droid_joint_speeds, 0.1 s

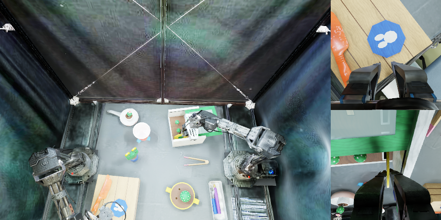R joints -36 1 23 19 58 127, 167 -123 117, -14 29 -95, -98 -16 10, 3. L joints -63 7 14 25 80 -121, -264 242 123, 34 -28 -90, -65 -76 -1, 18. Camera -210 -10 1220, 43 -1 -90, 2 -100 2

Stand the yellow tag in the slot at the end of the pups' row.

[0.00, 0.00, 0.00, 0.00, 0.00, 0.00, 1.00, 0.00, 0.00, 0.00, 0.00, 0.00, 0.00, 0.74]
